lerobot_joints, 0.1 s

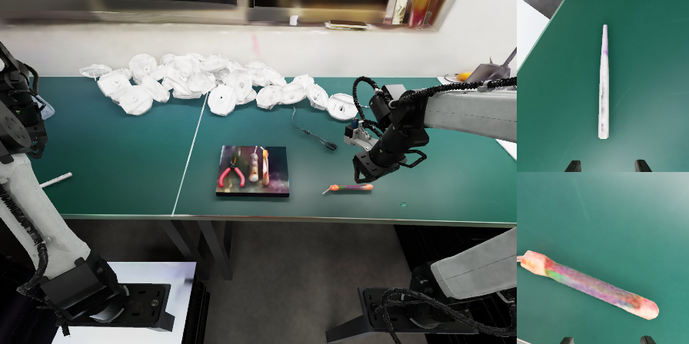R joints 9 88 59 -52 -2 -18, 287 -260 70, 15 6 -99, 45 -89 1, 38. L joints 33 128 120 -83 -20 -93, 327 593 119, -20 28 -94, 81 59 0, 32. Camera -88 3 547, 63 2 -78, 2 -100 -1
{"right_j1.pos": 8.6, "right_j2.pos": 88.0, "right_j3.pos": 58.6, "right_j4.pos": -51.7, "right_j5.pos": -1.9, "right_j6.pos": -18.0, "right_grip.pos": 40, "left_j1.pos": 33.4, "left_j2.pos": 127.6, "left_j3.pos": 120.2, "left_j4.pos": -83.3, "left_j5.pos": -19.8, "left_j6.pos": -92.6, "left_grip.pos": 34}

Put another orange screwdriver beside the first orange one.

{"right_j1.pos": 3.4, "right_j2.pos": 91.7, "right_j3.pos": 61.9, "right_j4.pos": -54.3, "right_j5.pos": -12.4, "right_j6.pos": -60.3, "right_grip.pos": 40, "left_j1.pos": 33.4, "left_j2.pos": 127.6, "left_j3.pos": 120.2, "left_j4.pos": -83.3, "left_j5.pos": -19.8, "left_j6.pos": -92.6, "left_grip.pos": 33}
